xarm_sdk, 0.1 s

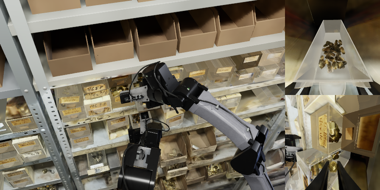R 468 85 274, 78 24 -58, 60 1 80, 21. L 492 79 17, 92 -3 -39, -3 -100 1, 91. Camera -183 255 979, 65 -17 -74, -25 -97 0
right.set_servo_cartesian([467.5, 85.0, 273.9, 125.9, -7.8, 101.3])
right.set_gripper_position(195)
left.set_servo_cartesian([491.5, 78.6, 17.0, 178.8, -67.3, -0.6])
left.set_gripper_position(841)

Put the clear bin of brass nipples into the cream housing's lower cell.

right.set_gripper_position(0)
left.set_servo_cartesian([491.7, 79.0, 17.1, 178.8, -67.3, -0.6])
left.set_gripper_position(472)
